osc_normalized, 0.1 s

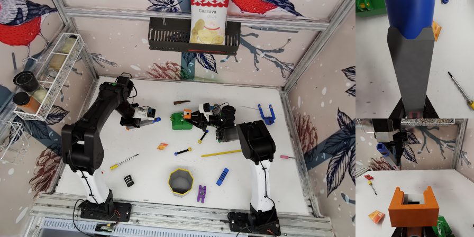R 422 -7 117, 1 100 1, 100 -1 -1, 16. L 356 220 140, 0 -28 -96, -100 0 -1, 18. Camera -92 14 935, 53 3 -85, 8 -100 1

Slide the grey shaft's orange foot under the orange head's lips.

[0.000, 0.000, 0.000, 0.000, 0.000, 0.000, 1.00, 0.021, -0.034, 0.021, -0.051, -0.005, 0.001, 1.00]
